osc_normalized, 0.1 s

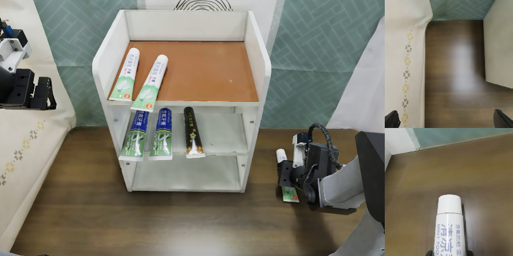R 358 -277 22, 80 11 -59, 1 -98 -18, 31. L 274 315 317, 50 2 -86, 0 -100 -2, 93. Camera -141 -17 660, 72 1 -70, 2 -100 0

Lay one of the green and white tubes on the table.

[0.000, 0.000, 0.000, 0.000, 0.000, 0.000, -0.06, 0.000, 0.000, 0.000, 0.000, 0.000, 0.000, -1.00]
